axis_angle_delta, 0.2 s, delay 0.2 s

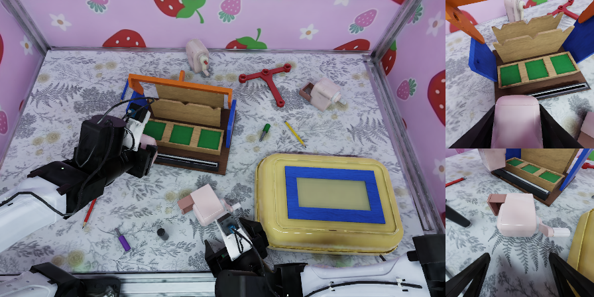R 124 -30 39, 71 41 -58, 51 -86 1, 90. L 320 171 109, 68 -21 -70, -38 -92 -9, 56. Camera 0 -3 696, 47 -3 -88, -2 -100 3

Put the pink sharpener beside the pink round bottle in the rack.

right position: 0.0 0.0 0.0; rotation: 0.93 -0.05 0.35 0.1
left position: 6.7 -0.1 2.4; rotation: -0.10 -0.48 0.87 13.0; gripper: 1.5
